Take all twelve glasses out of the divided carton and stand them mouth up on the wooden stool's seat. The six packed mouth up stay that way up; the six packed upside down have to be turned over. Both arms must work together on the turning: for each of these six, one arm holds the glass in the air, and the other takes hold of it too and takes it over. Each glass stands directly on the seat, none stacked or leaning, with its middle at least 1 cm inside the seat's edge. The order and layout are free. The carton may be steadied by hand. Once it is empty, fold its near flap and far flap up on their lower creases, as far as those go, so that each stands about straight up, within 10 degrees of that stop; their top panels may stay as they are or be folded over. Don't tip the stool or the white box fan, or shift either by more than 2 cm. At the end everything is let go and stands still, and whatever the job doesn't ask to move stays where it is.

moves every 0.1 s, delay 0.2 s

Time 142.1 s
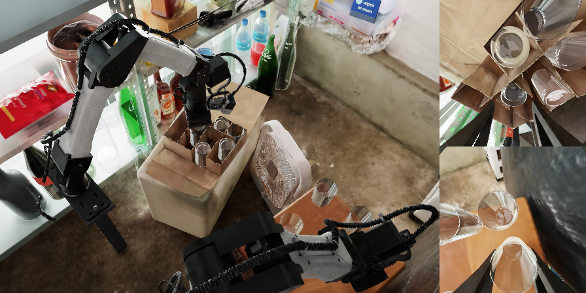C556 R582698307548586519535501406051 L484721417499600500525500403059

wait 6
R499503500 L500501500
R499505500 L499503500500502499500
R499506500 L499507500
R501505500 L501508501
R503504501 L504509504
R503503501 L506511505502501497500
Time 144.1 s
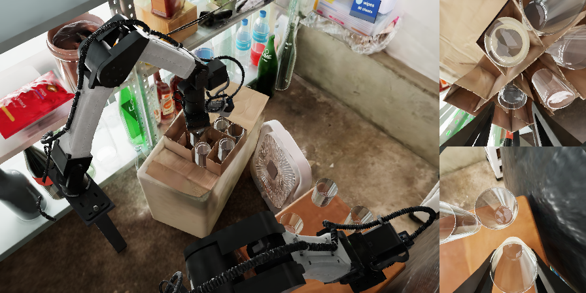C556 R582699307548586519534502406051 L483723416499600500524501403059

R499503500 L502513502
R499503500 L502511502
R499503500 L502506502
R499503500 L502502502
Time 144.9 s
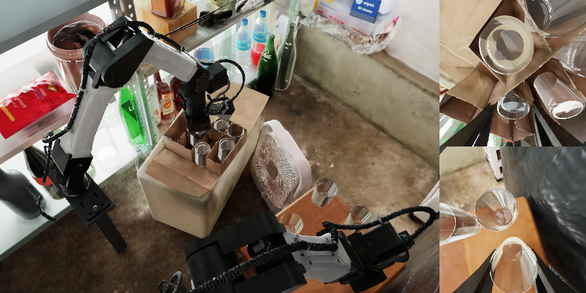C556 R582699307548585519534502406051 L483726416500600501523501403059

R498503500500500501519 L500499500500500500460
R498503500500500501519 L500499500500500500460
R498503500500500501517 L500499500500500500460
R499497500 L500499500500500500460
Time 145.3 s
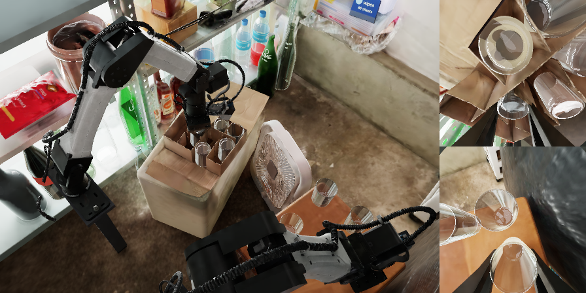C556 R582700307548586519534502406059 L483726416500600501523501403046

R501493501 L500499500500500500460
R501493501
R502483501 L501491501
R504474501 L502483501
R504462502 L502471502
R505451502 L502459502
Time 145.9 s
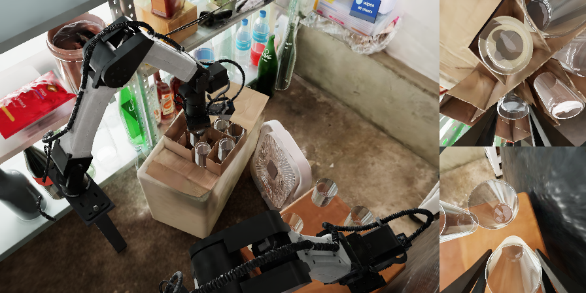C556 R582702307546587518534502406068 L483726416500600500523501403046

R503447501 L503448503
R499451500 L503441503
R491452503501499504500 L503433501501500497490
R485451506503498506500 L502430498500500497490
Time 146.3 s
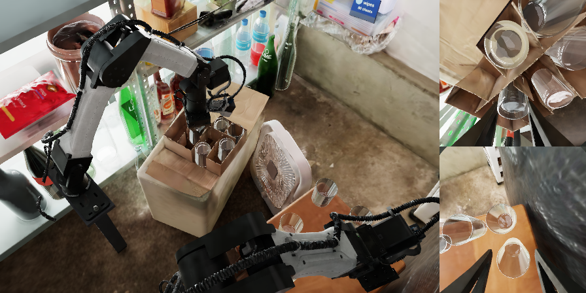C556 R584690308549585519534502406068 L483721416498600499523500403046

R476457516508495510508 L504432492496500491490
R469465525512492514508 L508434486493500486490
R468478525512492514500 L507446484492500485490
R464485531514491517500 L511452483490500481490
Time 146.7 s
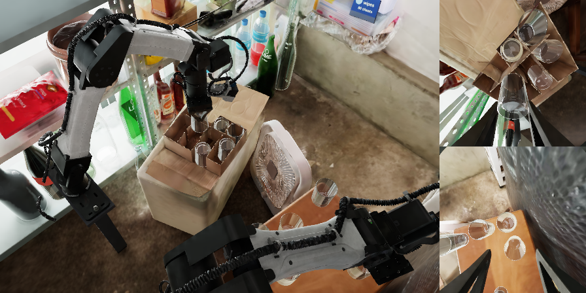C556 R584677309547586522534506406073 L485706417502600500523500403046

R461487538517489518500 L516455482489500477490
R460485544520488519500 L519457480488500473490
R460486547522487520500 L521459477487500470490
R459489547522487521500 L523463477487500468490
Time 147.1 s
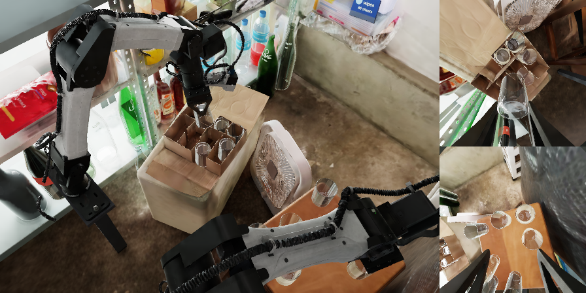C556 R577674317533588535538522410075 L488696413517598492522488403046

R459492547522487522500 L528464480488500466490
R459493548522487523500 L531464482489500465490
R459493548522487523500 L533462484489500464490
R459491547523487523500 L533460485489499463490
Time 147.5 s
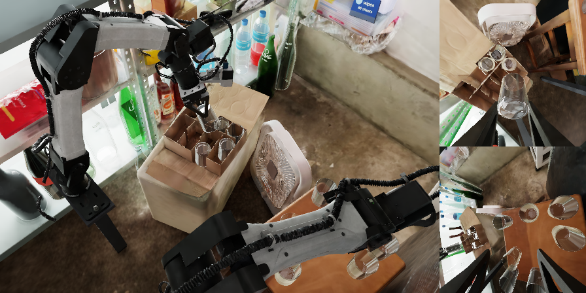C556 R568672329515583554541545421075 L491691406537590479519470406046

R459490547523487523500 L533458485489499463490
R460490546523487523500 L533456485489499462490
R461491546524487522500 L533453486489500462490
R461492545524487522500 L533451487489500461490
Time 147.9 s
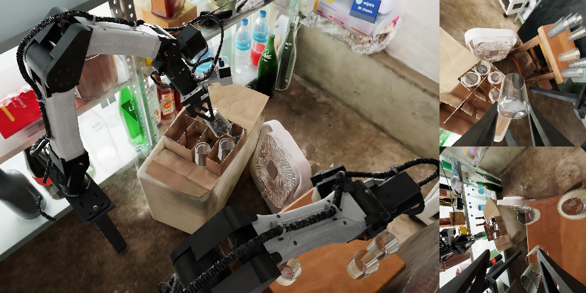C556 R558672341494572569537566435075 L497688400559575470511456411046

R461493545524487522500 L532449487489500461490
R462491545524487522500 L531447486490501460490
R464489544524487522500 L531444486491502460490
R465487543525487522500 L531441485492503459490
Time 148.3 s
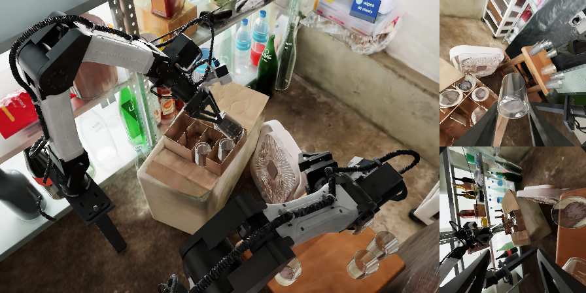C556 R548672354475554580528583452075 L503685395577554465503442418046

R467486540524487520500 L530439484494504460490
R474486529519489515500 L523446487496505467490
R479484525518490513500 L517455489497505472490
R482483522517491511500 L512461489498505477490
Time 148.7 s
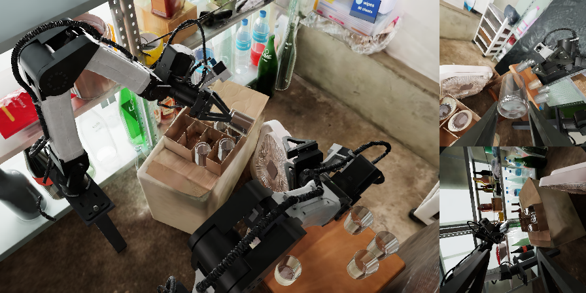C556 R539673366460532586514595471075 L510678392589527465490435425046

R480487521515491510500 L508464490500504480490
R480489518513491509500 L506468489501504482490
R485488512511492505500 L503472491502504485490
R487488509510492503500 L502477492502504488490
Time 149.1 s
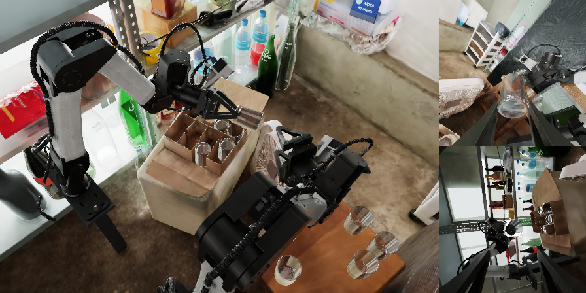C556 R535671373454517587504599483075 L514673391593511464480433428046

R488490508508493503500 L500480493503504491490
R485495508507493503500 L500482493503504492490
R484498507506493504500 L499485493503504494490
R484499506506493504500 L499486493503504494490
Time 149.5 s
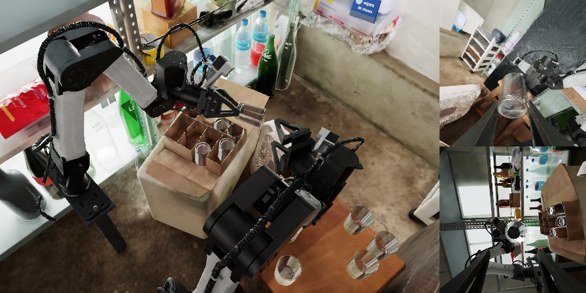C556 R534668376452508587500600491075 L515671391593505464476434429046

R486498506506493503500 L500488494503503495490
R488498503504494501500 L500490495503502495490
R489498501503495500500 L500493498502501497490
R490498500502495499500 L500495500
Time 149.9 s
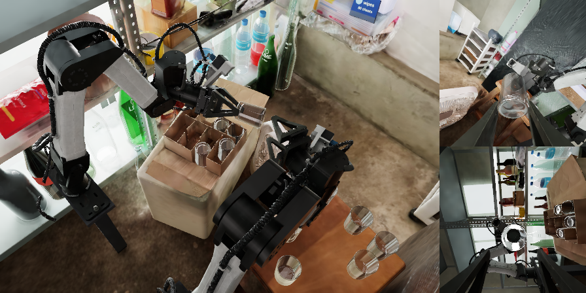C556 R532669379450501586495600495075 L515668389592503461472435429046

R491500500502495499500 L500498501
R491502500501495499500
R491502500501496499500
R493503500500497500500
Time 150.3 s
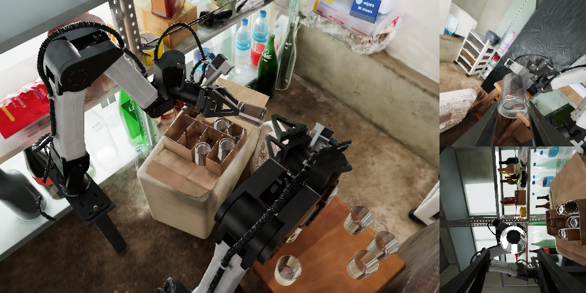C556 R531667379449500586495600497075 L515667388592501460470437428046

R496503500
R498503500
R500503500
R500501500
